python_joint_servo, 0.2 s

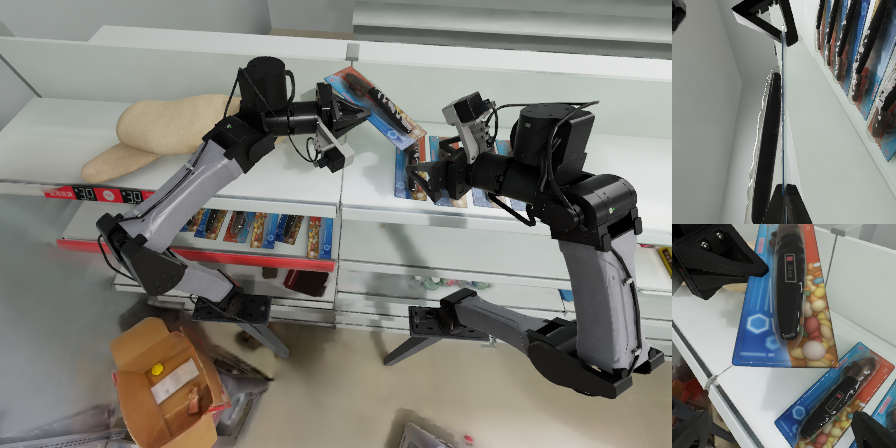R joints 29 57 98 -67 -15 -7, 187 -144 450, 63 65 -43, 71 -70 -1, 91. L joints -36 78 89 -14 40 99, 267 -22 470, 26 -96 -7, 9 10 -99, 2. Camera -195 4 842, 51 3 -86, 7 -100 1
right.servo_j([0.498, 0.988, 1.705, -1.165, -0.257, -0.118])
right.gripper.move(0.091)
left.servo_j([-0.627, 1.366, 1.550, -0.253, 0.691, 1.723])
left.gripper.move(0.002)

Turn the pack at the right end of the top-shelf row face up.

right.servo_j([0.493, 0.988, 1.707, -1.163, -0.257, -0.111])
right.gripper.move(0.092)
left.servo_j([-0.763, 1.363, 1.550, -0.266, 0.557, 1.729])
left.gripper.move(0.000)
